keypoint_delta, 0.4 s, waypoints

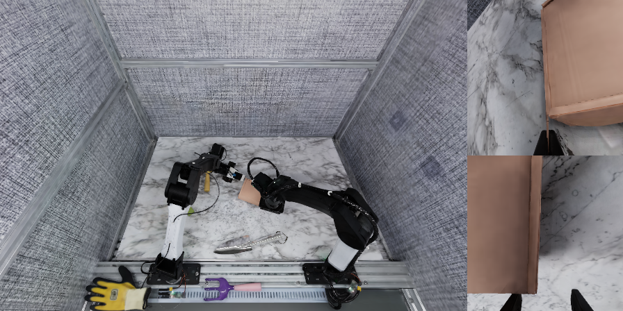R 165 837 377, 6 99 15, 95 -1 -30, 42. L 44 843 551, 85 53 -4, -38 55 -74, 2. Camera 881, 0 77 64, 100 0 0

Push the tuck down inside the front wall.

R500500500496500501504500498 L499499498501499509499500498
